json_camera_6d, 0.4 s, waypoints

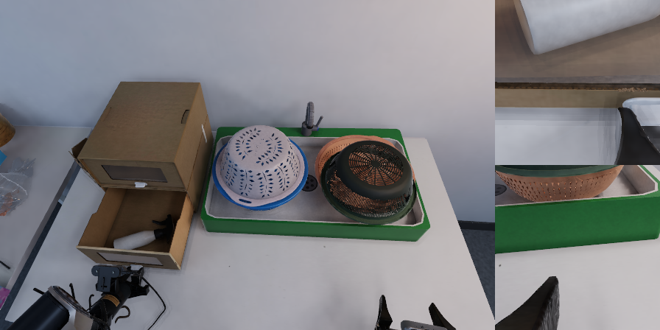R 362 318 671, 17 -56 81, 98 10 -14, 100. L -334 317 881, 11 -26 96, 99 4 -10, 31. Camera 889, -6 -61 -79
{"right": {"position": [0.362, 0.318, 0.671], "rotation": [0.004, -0.823, -0.569, 0.985, 0.102, -0.141], "gripper": 0.100}, "left": {"position": [-0.334, 0.317, 0.881], "rotation": [0.016, -0.965, -0.261, 0.994, 0.045, -0.104], "gripper": 0.031}}

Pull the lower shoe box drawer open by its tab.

{"right": {"position": [0.362, 0.318, 0.671], "rotation": [0.003, -0.822, -0.569, 0.985, 0.102, -0.141], "gripper": 0.100}, "left": {"position": [-0.332, 0.320, 0.878], "rotation": [0.021, -0.965, -0.260, 0.994, 0.047, -0.095], "gripper": 0.000}}
